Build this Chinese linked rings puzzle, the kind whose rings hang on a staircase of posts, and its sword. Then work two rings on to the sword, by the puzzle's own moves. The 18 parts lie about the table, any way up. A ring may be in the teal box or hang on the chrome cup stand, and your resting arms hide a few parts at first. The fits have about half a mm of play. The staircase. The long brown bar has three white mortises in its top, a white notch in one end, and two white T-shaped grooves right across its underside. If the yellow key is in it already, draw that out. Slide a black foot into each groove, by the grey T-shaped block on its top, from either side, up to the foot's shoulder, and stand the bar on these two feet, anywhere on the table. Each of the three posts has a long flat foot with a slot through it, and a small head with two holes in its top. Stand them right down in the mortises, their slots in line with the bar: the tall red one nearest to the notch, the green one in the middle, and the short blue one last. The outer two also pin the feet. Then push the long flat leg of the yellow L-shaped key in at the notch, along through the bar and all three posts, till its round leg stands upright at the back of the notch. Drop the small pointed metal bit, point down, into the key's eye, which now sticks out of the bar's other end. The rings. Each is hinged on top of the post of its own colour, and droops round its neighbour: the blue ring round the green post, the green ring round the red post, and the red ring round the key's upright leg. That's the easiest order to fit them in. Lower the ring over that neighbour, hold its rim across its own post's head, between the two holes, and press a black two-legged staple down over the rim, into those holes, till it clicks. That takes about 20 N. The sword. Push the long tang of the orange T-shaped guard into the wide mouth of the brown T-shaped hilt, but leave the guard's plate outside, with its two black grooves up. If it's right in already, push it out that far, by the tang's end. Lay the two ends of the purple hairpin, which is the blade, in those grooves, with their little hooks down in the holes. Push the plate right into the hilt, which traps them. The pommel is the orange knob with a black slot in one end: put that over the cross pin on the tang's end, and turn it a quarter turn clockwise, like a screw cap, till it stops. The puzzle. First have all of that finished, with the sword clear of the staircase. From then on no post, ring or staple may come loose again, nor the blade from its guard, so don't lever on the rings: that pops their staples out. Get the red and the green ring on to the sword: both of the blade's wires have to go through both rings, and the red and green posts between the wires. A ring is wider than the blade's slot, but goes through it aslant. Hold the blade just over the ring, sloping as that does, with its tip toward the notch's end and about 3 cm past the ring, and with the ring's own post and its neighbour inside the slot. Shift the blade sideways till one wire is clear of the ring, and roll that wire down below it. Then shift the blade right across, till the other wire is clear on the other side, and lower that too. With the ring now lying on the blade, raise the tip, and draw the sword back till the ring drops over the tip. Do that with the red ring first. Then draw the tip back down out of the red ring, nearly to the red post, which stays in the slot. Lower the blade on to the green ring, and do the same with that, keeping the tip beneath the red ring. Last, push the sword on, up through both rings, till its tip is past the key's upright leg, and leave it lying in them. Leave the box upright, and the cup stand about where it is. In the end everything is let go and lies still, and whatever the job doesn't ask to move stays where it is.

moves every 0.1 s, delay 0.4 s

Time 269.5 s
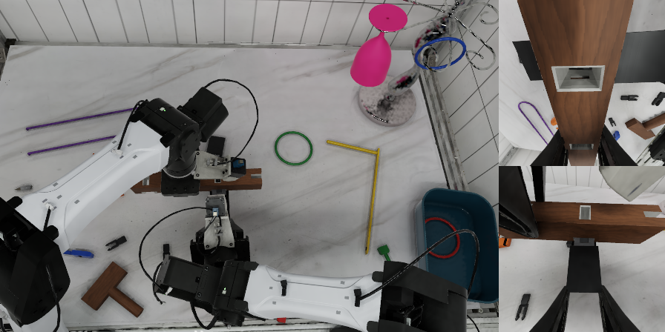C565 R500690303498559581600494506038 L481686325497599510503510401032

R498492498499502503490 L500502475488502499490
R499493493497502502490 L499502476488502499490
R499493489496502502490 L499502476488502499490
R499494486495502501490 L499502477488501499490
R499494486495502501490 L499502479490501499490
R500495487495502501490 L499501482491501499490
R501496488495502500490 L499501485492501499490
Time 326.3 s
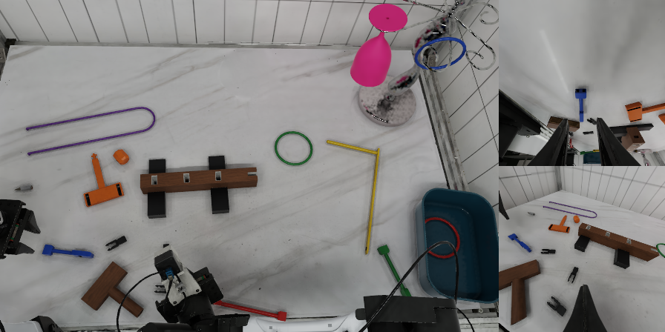C565 R481688284465547581589490544000 L409700293526597498513499599035

L501516505503501501500
L502515504503501501500
L502514504503501501500
L501512507504501501500
L501511507505501502500
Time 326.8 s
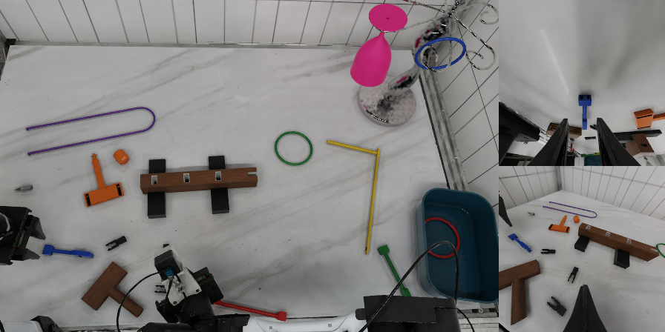C565 R481688284465547581589490544000 L410705292526596497513499599035

L502509507504501501500
L502505506504501501500
L500502508503500501500
L501501507
L501501506
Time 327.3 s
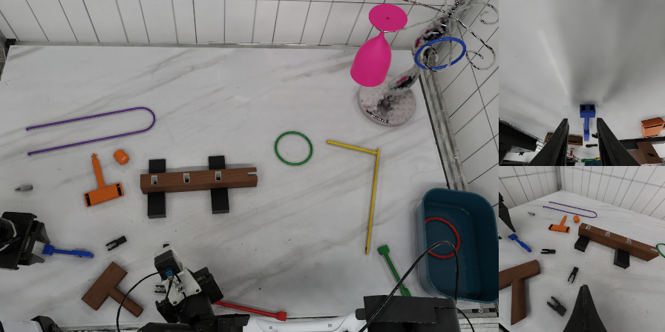C565 R481688284465547581589490544000 L411710291525597499513498599035

L501501505
L501500504
L501500503
hold
hold
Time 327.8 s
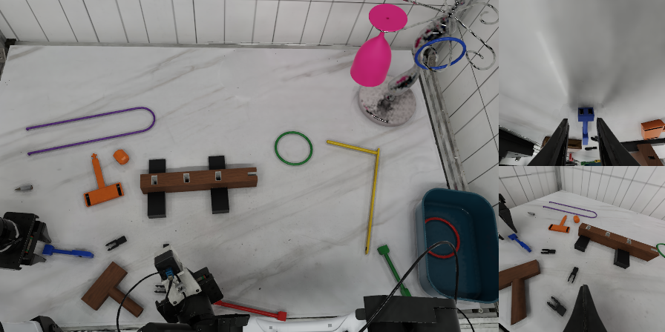C565 R481688284465547581589490544000 L411711292524597501513496599035

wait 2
L500503500499500499500
L500506500498501498500
L500508500496501497500
L500509500495500497500
L499505502497500498500
L499502503
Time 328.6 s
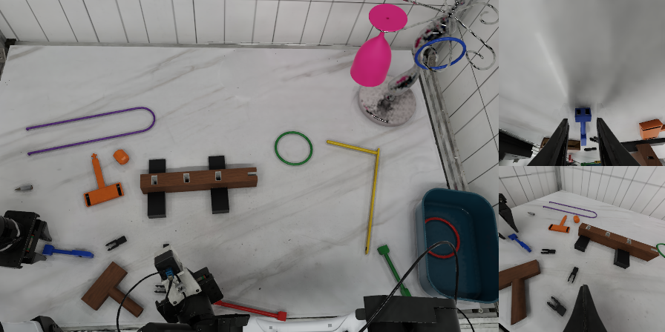C565 R481688284465547581589490544000 L411711292524597501513496599035

L499500503
L499500502
L499499502
L499499502
hold
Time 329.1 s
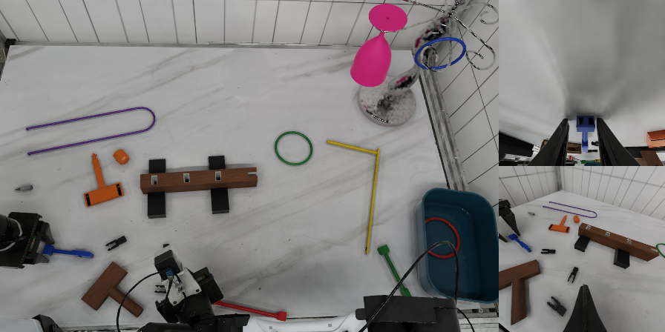C565 R481688284465547581589490544000 L411714292526596497513500599035

hold
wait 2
L500500499500501500474
L500500499500501500474
L500500499500501500486
L500500499500500500490
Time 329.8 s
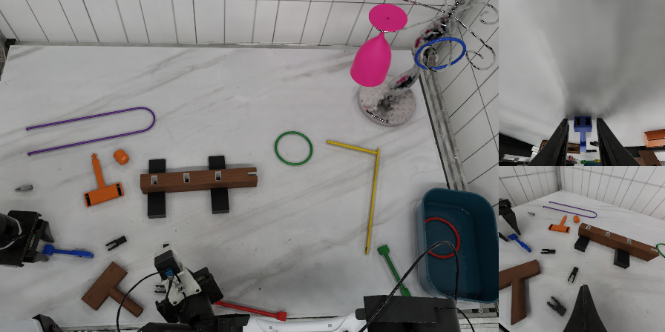C565 R481688284465547581589490544000 L411714292526596497513500599035

L501500499500500500490
L501500499500501500490
hold
hold
hold
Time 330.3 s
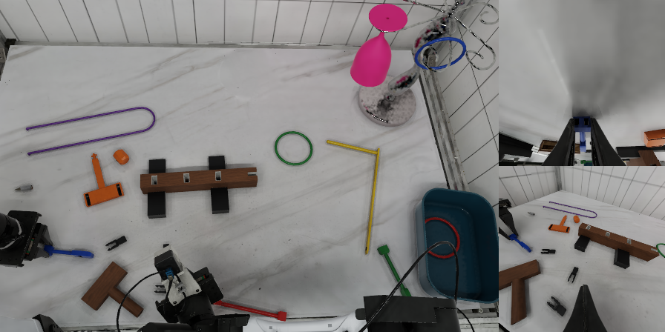C565 R481688284465547581589490544000 L411714292526596497513499599019

hold
R510499510501493501500 L500486499
R520497521501485502500 L500472499
R522495521501484503500 L500469500
R516481526501482508500 L504464504505502503490
R507474524501477511500 L511464504506505506490
R506480517501478509500 L512469503505505506490
R510481520502476509500 L513470507508506509490
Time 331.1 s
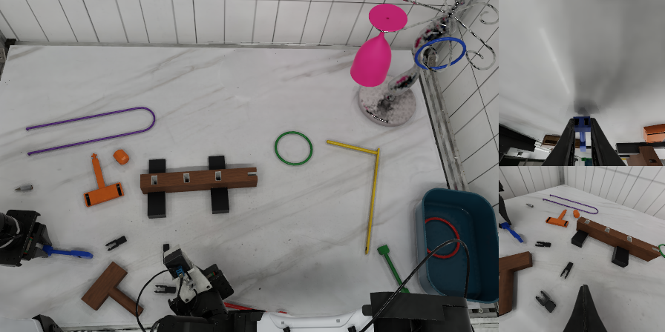C565 R487693288462549579586486550000 L411710292527596496514500599019

R509481519502473509500 L513472509510506511490
R508483513502475508500 L511478508509505510490
R509480515503474509500 L511476511512505511490
R508480512504471509500 L510476513513505513490
R508483509503474508500 L509478513512504512490
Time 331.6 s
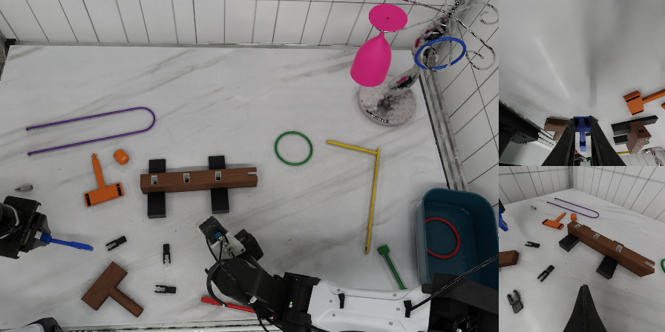C565 R497691300446548569576492565000 L415698295520598503523492597019

R512483510504473508500 L509476516514505513490
R511482508504469509500 L508475519515504514490
R510483506504472508500 L506477519514504512490
R511483509504471508500 L507474521517504512490
R509482509504468508500 L508473523518504513490
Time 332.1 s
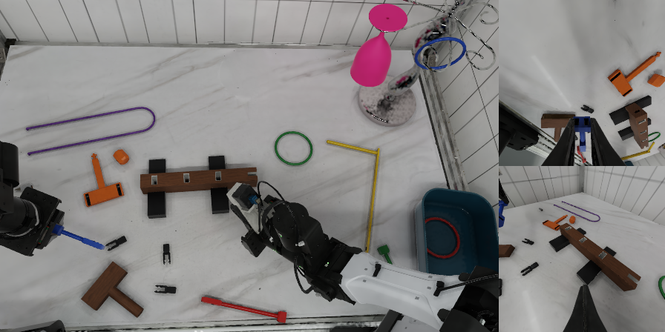C565 R506689312431546556562497579000 L422691298509599514538484591019

R509485507503472507500 L508475522517504512490
R515488507503472506500 L509474524519504512490
R516490504502469506500 L508473526521504513490
R514492502501473506500 L507475524519503511490
R510494495500481505500 L510473526521504512490
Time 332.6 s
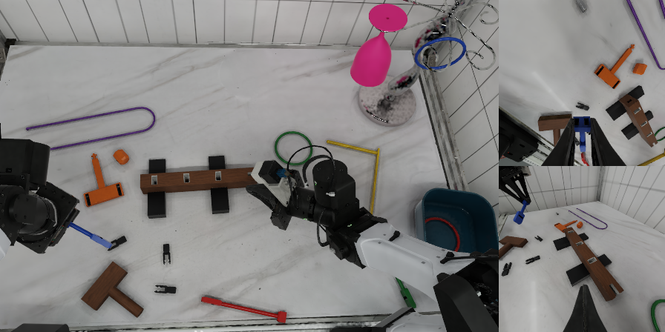C565 R515686323417540538541500591000 L428685301498597524552480583019

R501496482498486505500 L512472527523505513490
R496497481498489504500 L517469530526508515490
R497495487498493504500 L517469531527508515490
R498495491499494503500 L516472531527508515490
R498495492499495503500 L516475530527509516490
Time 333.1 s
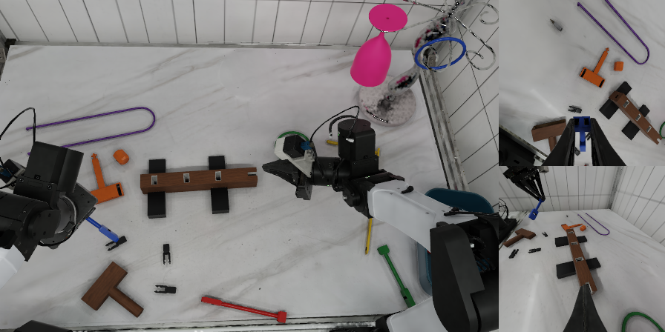C565 R521684331409536520520498598000 L433680305488592538565478573019

R499495495499496503500 L517478529527509516490
R499496497 L518476529527509515490
R500497499 L519476530528510515490
L521476530528510515490
L522478529528510515490
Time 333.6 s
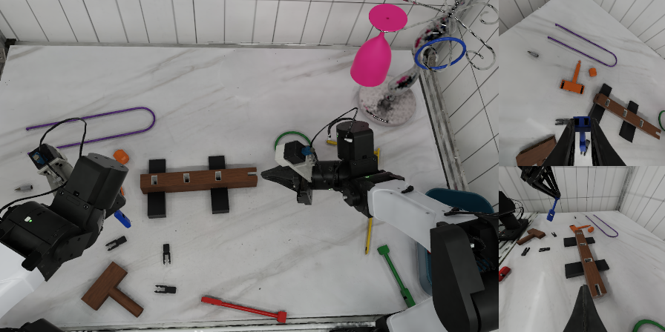C565 R521684328407534513513500599000 L442674313482578560581478554019

L524478529528510514490
L524478529528511513490
L526476528528511512490
L527475527529511512490
L529474526530512511490
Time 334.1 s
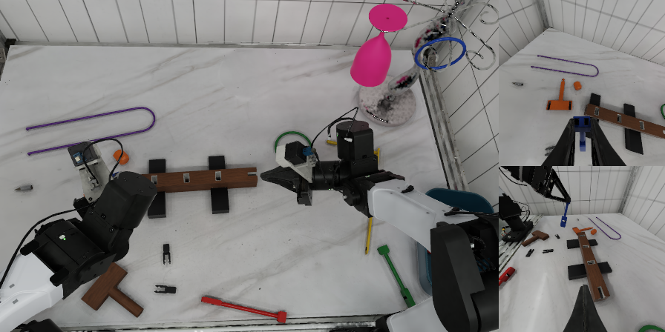C565 R520683327406533510511501599000 L450673320481558579594487532019

L521481520526508505490
L513483514522504499490
L508483509519502494490
L505480506516500493490
L503483504513499492490
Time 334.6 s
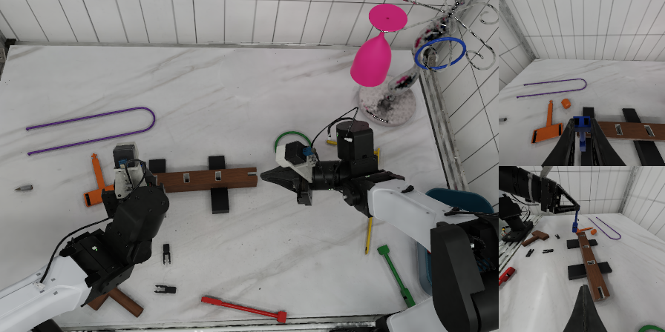C565 R520683327406533510511501599000 L458676329487537592599504512019

L502486503511499492490
L500491502510499493490
L500494501509499494490
L500494501508498494490
L499497500507499494490
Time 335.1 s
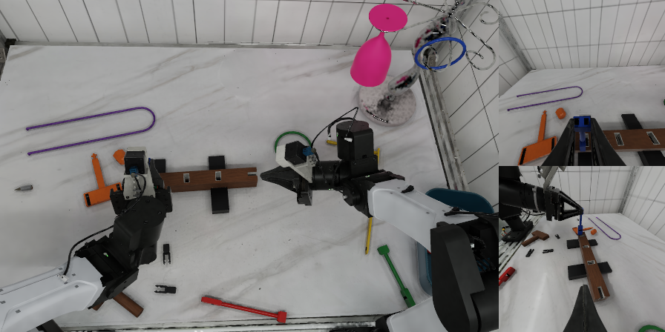C565 R520683327406533510511501599000 L461677331491526596600505508019

L499498499506499495490
L499497499505499496490
L500497499504499497490
L500496499503499497490
L499496499503499497490
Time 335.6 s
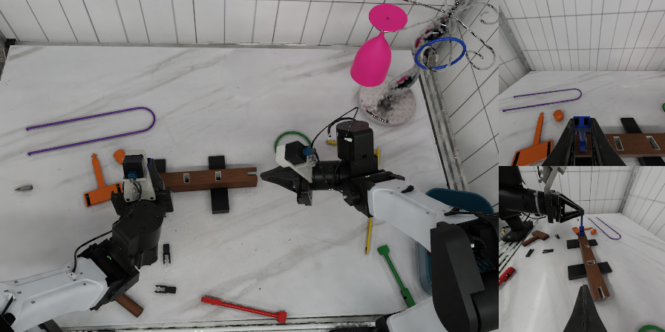C565 R520683327406533510511501599000 L461678332491522597600502509019

L499495499503499497490
L499495499503499497490
L500495500503499498490
L500496500
L500496501
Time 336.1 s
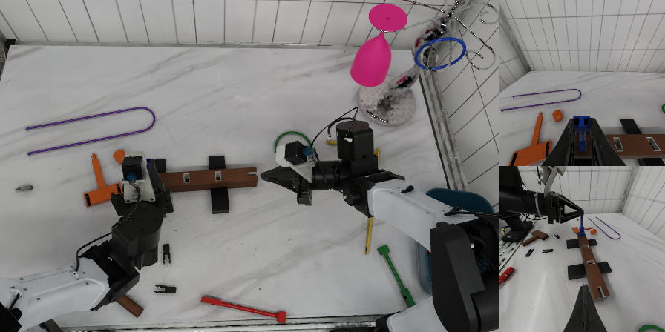C565 R520683327406533511511501599000 L460678331491521597600501509019

L500496501
L500497501
hold
hold
hold
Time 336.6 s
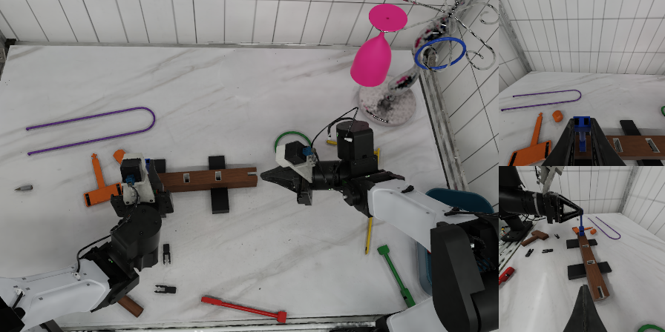C565 R520683327406533511512501599000 L460678331491519598600499510019

hold
L501499501499500501490
L503497502498500502490
L503497502498500502490
L503496502
L502495501
L502495501
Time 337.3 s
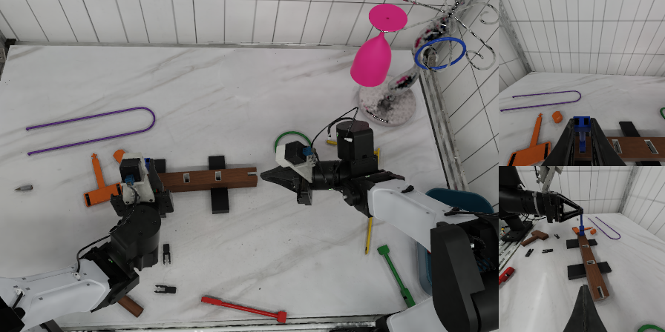C565 R520683327406533511512500599000 L460677331491518598600499510020

L502494501
L502494501
L502494501
L501495501
L501498500
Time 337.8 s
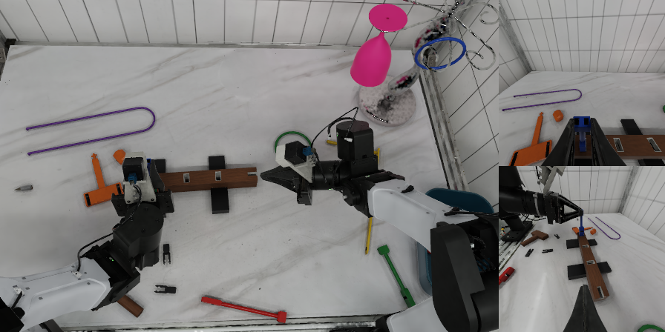C565 R520683327406533511512500599000 L461678331490520597600501510020

hold
hold
hold
hold
L500502500
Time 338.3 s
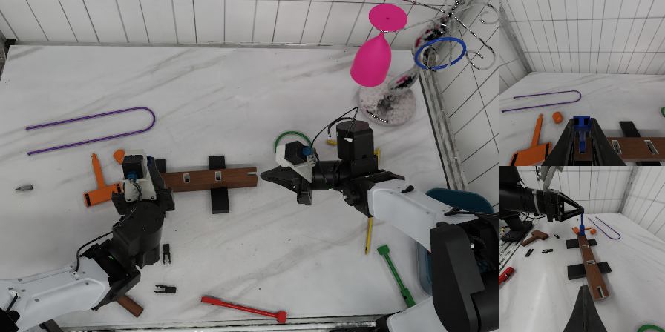C565 R520683327406533511512500599000 L461677332490520598600501510020

L500504500499500501490
L500505500
L500507500498500502490
L500509501497500502490
L501511501497500503490
L501512501497500503490
L501512501497500503490
L500509501
L500507501
L500507500
L500507500
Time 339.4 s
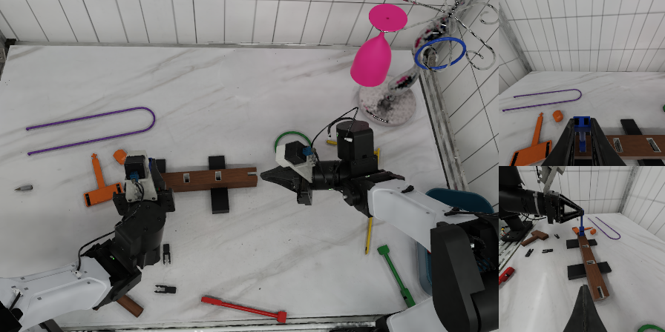C565 R520683327406533511512500599000 L461678332490521597599502510020

L500507500
L500507500
L500506500
L500505500
L500505500
L500504500
L500504499
L499502499
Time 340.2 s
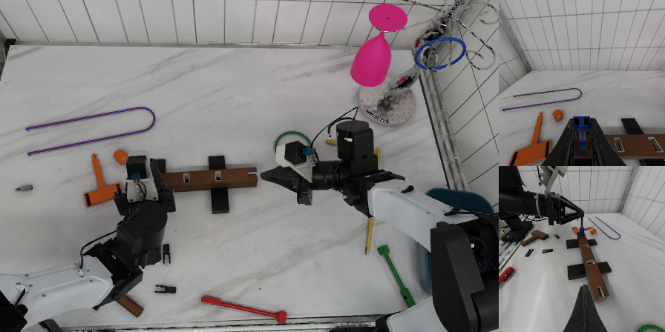C565 R520683327406533511512500599000 L461679332490522597599503510020

hold
hold
hold
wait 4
L499503499
L499505499
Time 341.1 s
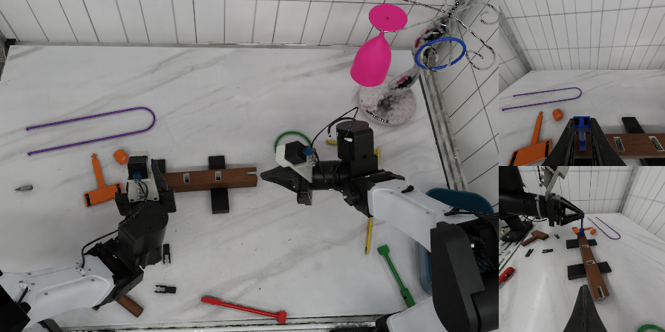C565 R520683327406533511512500599000 L461680332490522597599504510020

L499508499500500499504
L499510499
L499513499501500499514
L499512500501499498505
L499510500
L501502502504499495500
L502498502506499494500
L501496502505499494500
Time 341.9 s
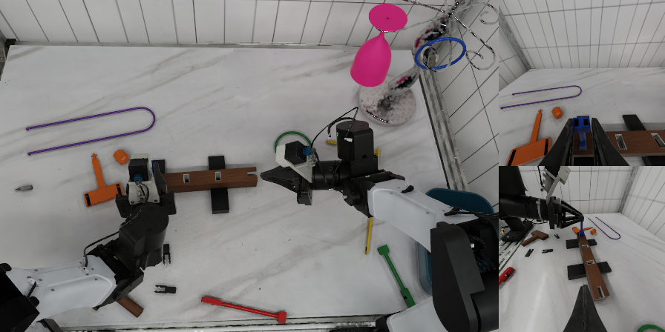C565 R520683327406533511512500599000 L461683332490524597599505509026

L501493502505499495500
L502490502505499494500
L502491502505499495500
L501492502505499495500
L501493501504499496500
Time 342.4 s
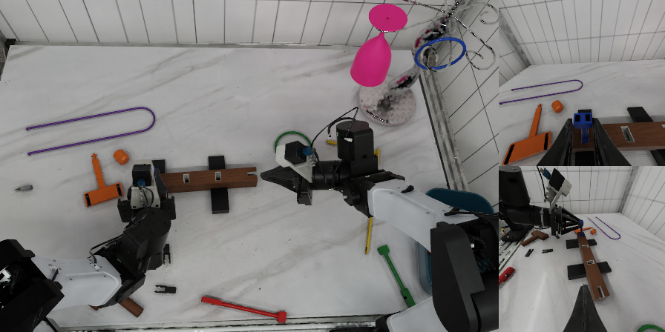C565 R520683327406533511512500599000 L461688331489525596599507509025

L500496501502500497500
L500498500
hold
hold
hold
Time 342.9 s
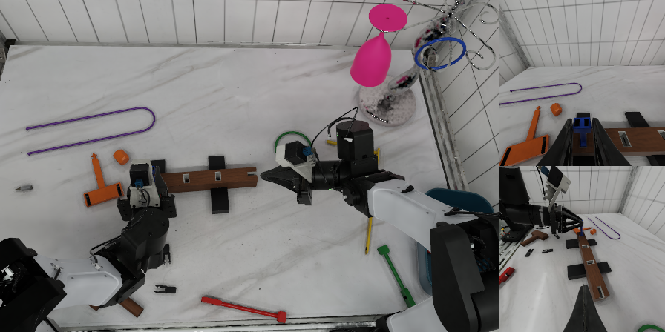C565 R520683327406533511512500599000 L461686332490522597599503510025

hold
L501500500500500500514
L501500500500500500514
L500500500500500500508
hold
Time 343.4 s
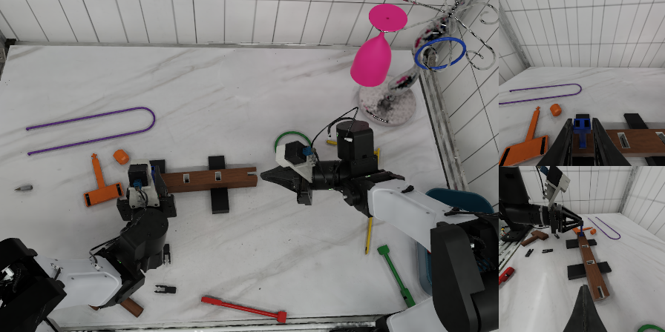C565 R520683327406533511512500599000 L461686332490521597599502510025

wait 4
L501496493
L502491485
L501486478
L498484475
L498487471498499503500
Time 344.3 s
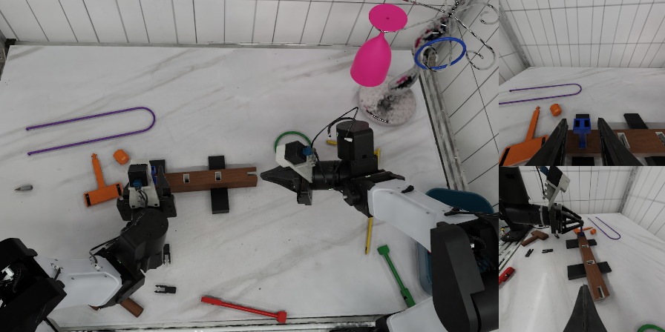C565 R520683327406533511512500599000 L461686332490521597599502510038

L499492467495500507500
L503501469491506512500
L505510473488509517500
L508518477486513520500
L514520477485516522500
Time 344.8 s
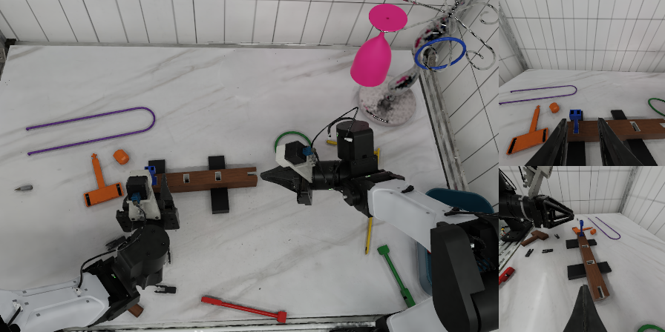C565 R520683327406533511512500599000 L465678323495519598600498506038

L518515478485518520500
L521511478486519520500
L520511477486520520500
L519513476486520520500
L518512476486520520495
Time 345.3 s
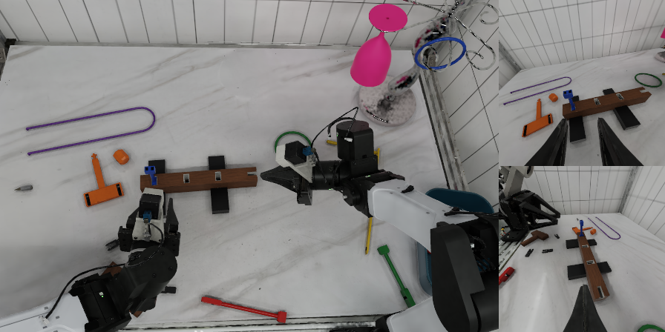C565 R520683327406533511512500599000 L469680313506531595599513490038

L519511475486521519495
L519510475486521519494
L519511475486521519500
L518512474486521520500
L518513474486521520500
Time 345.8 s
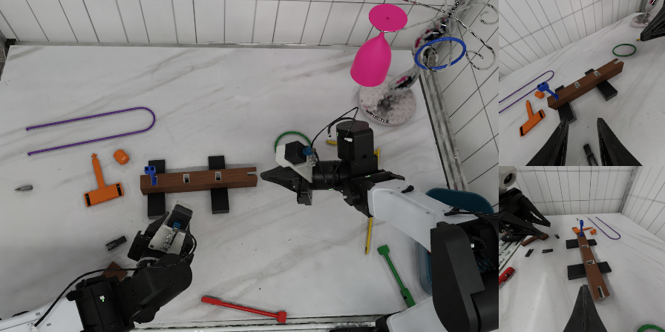C565 R520683327406533511512500599000 L478684305519549585589527464035

L517512473486522520500
L517511473486522519500
L516511473486522519494
L516511472486522519494
L515510472486522518495
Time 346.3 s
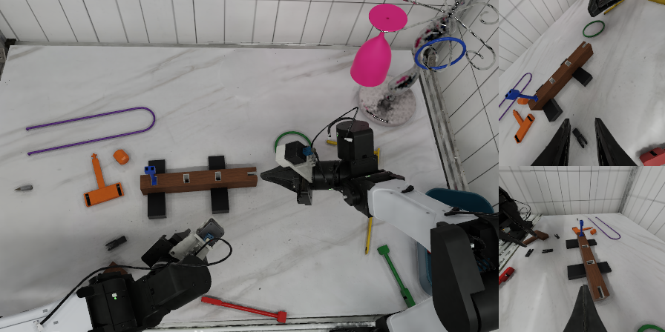C565 R520683327406533511512500599000 L487687297527567569571534438031

L515510472486522518500
L514509472486522518500
L514509472486522518500
L513509471486523518500
L512509471486523518500
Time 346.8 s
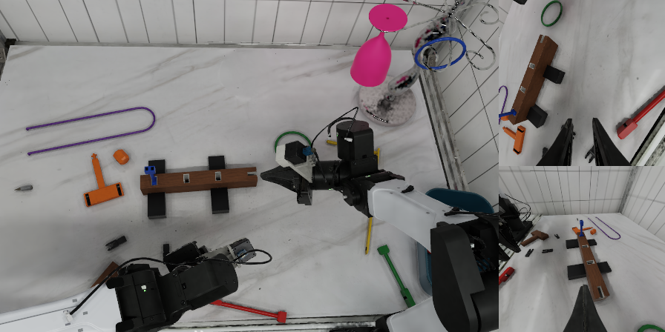C565 R520683327406533511512500599000 L496691289528583549546533418025

L512509471486523519500
L511509471486522519500
L504506478489516514500
L500505479490515513500
L499504480490514513500
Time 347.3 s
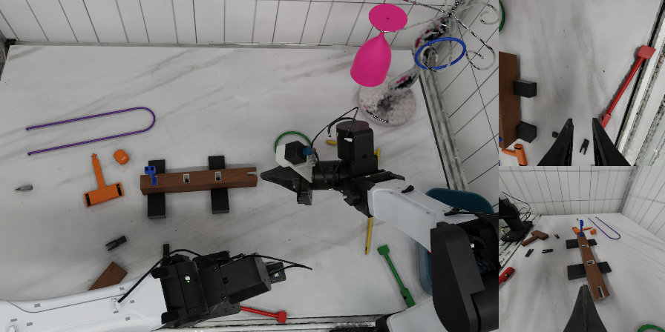C565 R520683327406533511512500599000 L505695281521594528518524405024

L504504480490515513500
L501503484492511510500
L497503485493510510500
L496501487494509509500
L499501487494509509500
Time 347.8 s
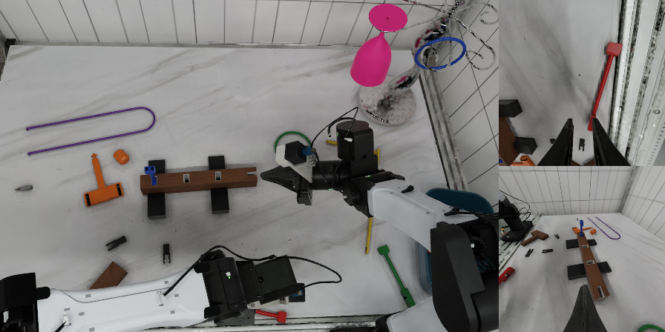C565 R520683327406533511512500599000 L511698275511598513497514401024

L499502487494509509500
L498502488493509509500
L497502488493509509500
L496501490494507508500
L494500491496505506500
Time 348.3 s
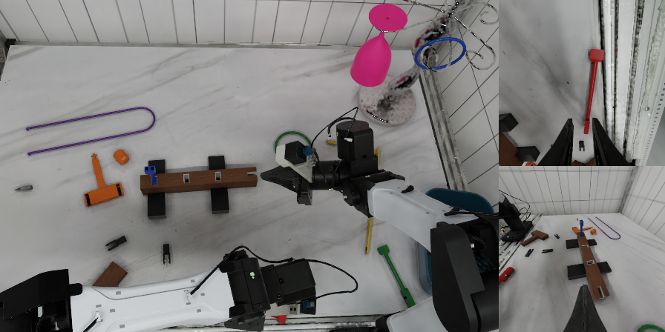C565 R520683327406533511512500599000 L514699271506600507487507401024

L493499492497503505500
L493499493497503505500
L493499494497502505500
L493499495497502504500
L495499496498502503500
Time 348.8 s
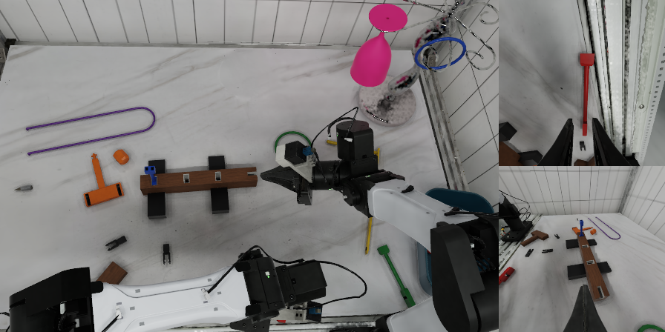C565 R520683327406533511512500599000 L516700269502600503481503402024

L496500497498501503500
L498500498
hold
hold
hold
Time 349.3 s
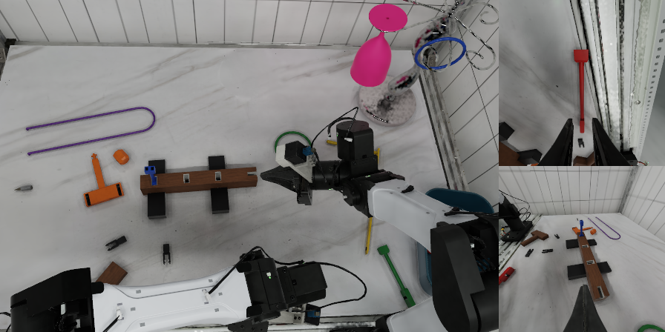C565 R520683327406533511512500599000 L514700268499600500479500402024

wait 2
L501509501
L501516501
L501521501
L500521501
L501518501501500498500
L502515501501500497500
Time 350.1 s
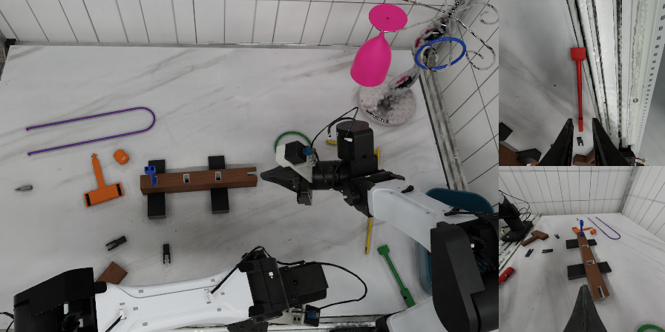C565 R520683327406533511512500599000 L514700268497600499479499402024

L501514501501500497500
L502512501501500497500
L502512501501500497500
L502512501501500497500
L501511501
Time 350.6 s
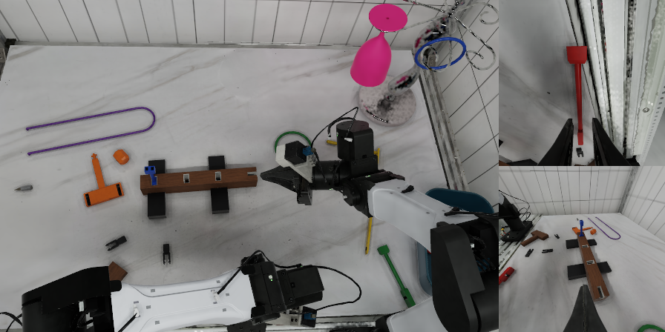C565 R520683327406533511512500599000 L514707267497600499479499402024

L501508501
L500506501
L499505501
L498505501
L498505501
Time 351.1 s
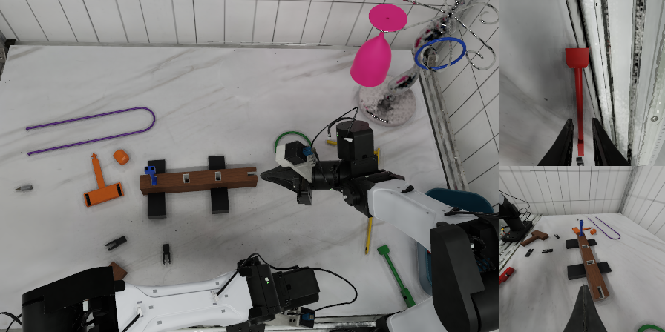C565 R520683327406533511512500599000 L514710268500600500478500402024

L498504500
L498504500
L499502501
hold
hold
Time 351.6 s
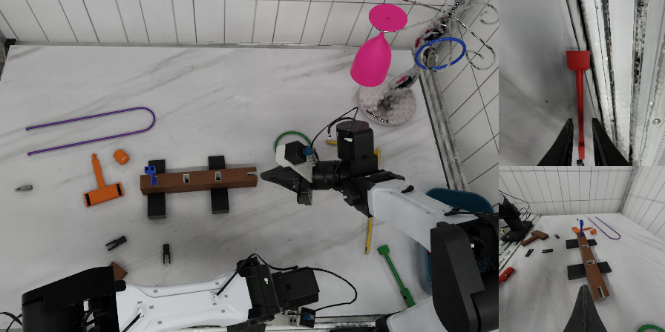C565 R520683327406533511512500599000 L515710268501600500478500402024

hold
L499503501
L499505501500500502500
L499508501
L500509501500500503500
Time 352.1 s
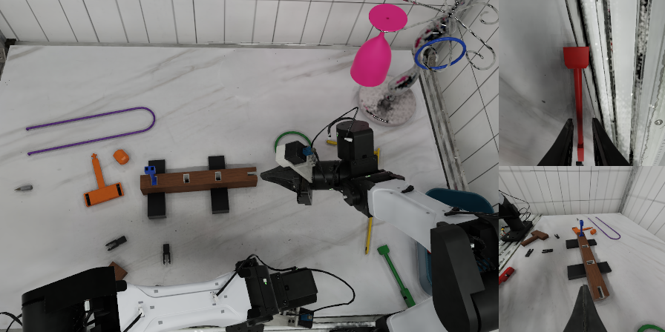C565 R520683327406533511512500599000 L514711268500600500478500402024

L501505501
L502501501
L503498502
L503498502
L503498501
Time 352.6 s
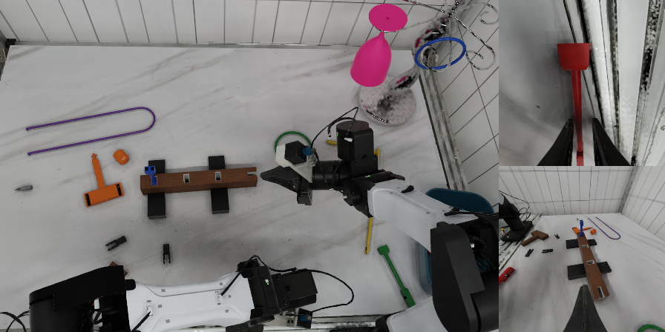C565 R520683327406533511512500599000 L513714267498600500478499402024

L503498502
L503498502
L503498502
L502498501
L501498501
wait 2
L499500500500500500476
L499500500500500500476
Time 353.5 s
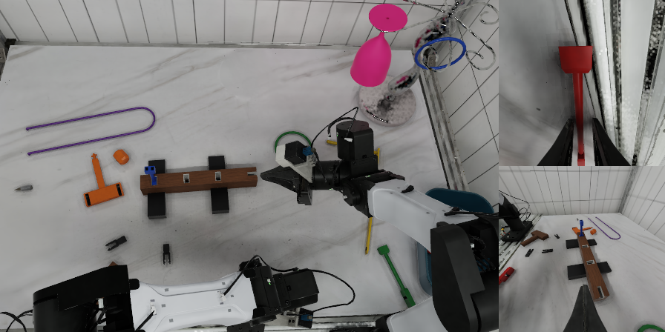C565 R520683327406533511512500599000 L514714268498600500478500402024

L499500500500500500492
L499500499500500500493
L499500499500500500493
L499500500500500500493
hold
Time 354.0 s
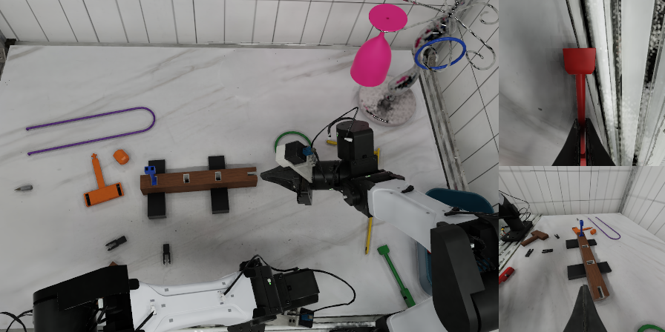C565 R520683327406533511512500599000 L514714268498600500478500402008

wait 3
R511503508500498499500 L499485499
R521506515500496497500 L499470500
R521506514500496498500 L500469500
R519521508498494499500 L502459506503497495493
R516535499496493500500 L500455512506493491493
R511532498496493501500 L499461511506494492493
R512534499497495502500 L499465518508489489493
R511533500499495503500 L497471524510485487493
R507525500500496503500 L497480521508487489493
